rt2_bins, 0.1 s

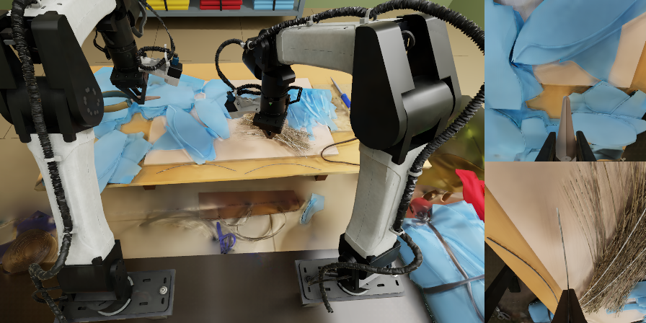R 336 -104 66, -1 -4 -100, 92 -39 1, 1. L 421 216 126, -2 0 -100, -100 -4 2, 18. Camera -82 12 548, 57 -7 -82, -7 -100 3

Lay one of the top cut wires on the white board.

0 127 136 126 128 127 141 255 128 128 128 128 128 128 255
